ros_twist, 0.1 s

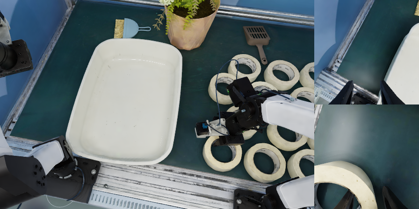R 180 -135 26, -10 37 -93, 95 32 3, 41. L 188 421 261, 42 24 -87, 49 -87 0, 42. Camera -117 -1 746, 47 9 -88, 19 -98 0

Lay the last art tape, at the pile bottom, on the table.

right_twist: {linear: {x: -0.011, y: 0.001, z: 0.147}, angular: {x: 0.00, y: 0.00, z: 0.00}}
right_gripper: {position: 0.042}
left_twist: {linear: {x: 0.000, y: 0.000, z: 0.000}, angular: {x: 0.00, y: 0.00, z: 0.00}}
left_gripper: {position: 0.042}
